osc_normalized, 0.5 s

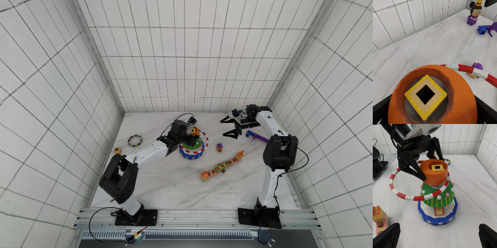R 410 -152 229, 0 95 -32, 100 -1 -1, 92. L 396 25 195, 66 -54 -53, -64 -77 -2, 79. Camera -129 61 893, 65 0 -76, 0 -100 0

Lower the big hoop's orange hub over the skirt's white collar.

[0.000, 0.000, 0.000, 0.000, 0.000, 0.000, -0.99, -0.027, 0.011, -0.189, 0.032, 0.050, 0.001, 0.18]
